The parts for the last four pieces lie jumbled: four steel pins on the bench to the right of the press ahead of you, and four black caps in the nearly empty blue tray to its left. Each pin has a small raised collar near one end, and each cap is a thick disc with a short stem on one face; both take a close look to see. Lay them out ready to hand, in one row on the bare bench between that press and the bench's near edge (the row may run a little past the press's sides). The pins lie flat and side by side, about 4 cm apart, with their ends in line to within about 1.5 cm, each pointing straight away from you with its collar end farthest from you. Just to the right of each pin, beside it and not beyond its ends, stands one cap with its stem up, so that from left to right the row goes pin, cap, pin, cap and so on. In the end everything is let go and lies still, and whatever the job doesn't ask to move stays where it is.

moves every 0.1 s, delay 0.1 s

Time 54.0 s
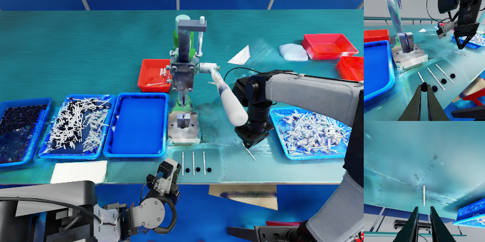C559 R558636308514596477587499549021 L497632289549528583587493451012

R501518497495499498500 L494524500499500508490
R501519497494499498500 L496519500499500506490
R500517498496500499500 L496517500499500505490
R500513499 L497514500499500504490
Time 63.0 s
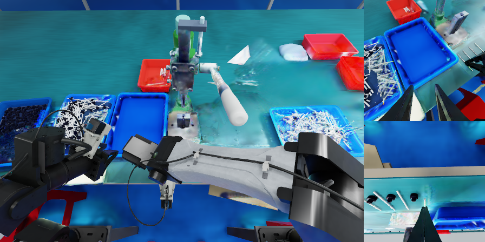C559 R489640292499595531400499500002 L447618297535572561587500451042

R501507501
R500503500
hold
hold
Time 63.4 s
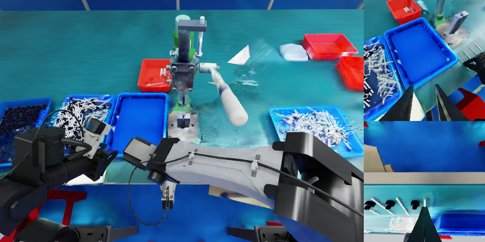C559 R490642292501595530400501499002 L447618297535572561587500451042

R500500500500500500514
R500500500500500500510
R500500500500500500506
hold
hold
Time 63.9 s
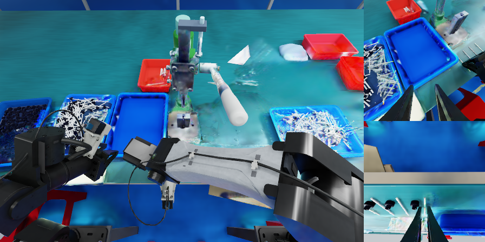C559 R490642292501595530400501499012 L447618297535572561587500451042

hold
R497489502501500503500
R494477503503500506500
R492464504504500509500
R489451505506500513500
R503447504506507511500
R519453501504513507500
R546466499502523503505
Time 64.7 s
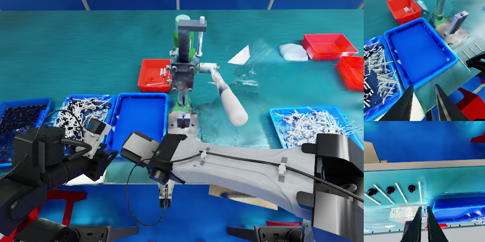C559 R489633293494594533400494501012 L447618297535572561587500451042

R567477500502531500505
R579483504496535501510
R579484506491536504507
R577487507485535508510
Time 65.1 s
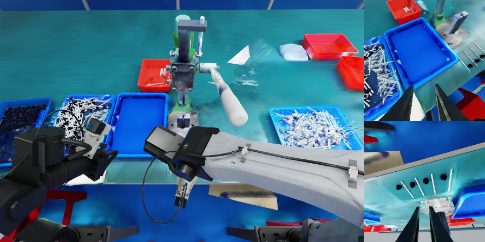C559 R510628293507595530404498528021 L447618297535572561587500451042

R573491503480534512507
R565495501478531516510
R557496499477529519507
R542497498479523520510
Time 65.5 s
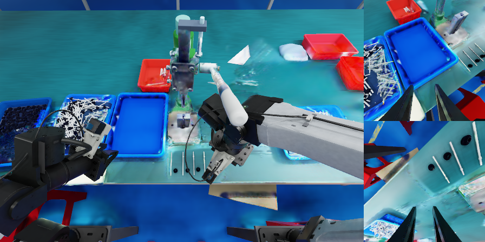C559 R537627298507599508424500565034 L447618297535572561587500451042

R530497497482518520507
R515498495487511518500
R506499493490507514500
R499500491493503510500
